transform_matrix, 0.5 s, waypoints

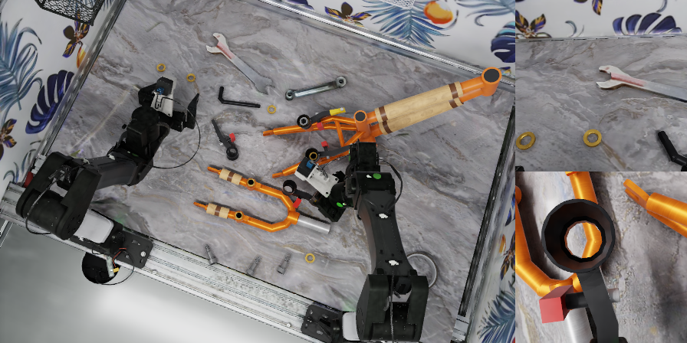R 263 -131 83, -11 46 -88, 94 -24 -24, 11. L 395 278 100, 94 1 -33, 0 -100 -3, 94. Camera 15 -73 1181, 23 8 -97, 35 -94 0
right matrix: 0.320 0.942 -0.106 0.263 0.853 -0.237 0.464 -0.131 0.412 -0.239 -0.879 0.083; gripper: 0.011
left matrix: 0.330 -0.002 0.944 0.395 -0.033 -0.999 0.009 0.278 0.943 -0.034 -0.330 0.100; gripper: 0.094

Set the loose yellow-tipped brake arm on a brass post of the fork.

right matrix: 0.095 0.990 0.103 0.268 0.880 -0.131 0.456 -0.059 0.465 0.047 -0.884 0.116; gripper: 0.000
left matrix: 0.329 -0.002 0.944 0.395 -0.033 -0.999 0.010 0.278 0.944 -0.034 -0.329 0.101
